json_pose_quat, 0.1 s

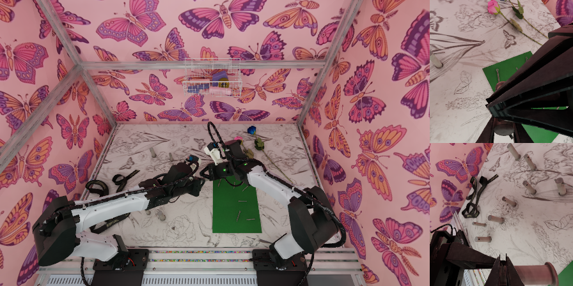R 286 -6 176, 16 82 -56, 52 -55 -65, 6. L 264 -1 155, 54 -54 -65, -47 -83 30, 19. Camera -126 -62 882, 63 1 -78, 0 -100 -1
{"right": {"position": [0.286, -0.006, 0.176], "rotation": [0.428, -0.858, -0.205, -0.198], "gripper": 0.006}, "left": {"position": [0.264, -0.001, 0.155], "rotation": [0.234, 0.892, -0.172, 0.347], "gripper": 0.019}}

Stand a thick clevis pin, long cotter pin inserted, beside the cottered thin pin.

{"right": {"position": [0.287, -0.005, 0.174], "rotation": [0.426, -0.853, -0.209, -0.216], "gripper": 0.000}, "left": {"position": [0.262, 0.000, 0.153], "rotation": [0.236, 0.892, -0.172, 0.345], "gripper": 0.000}}
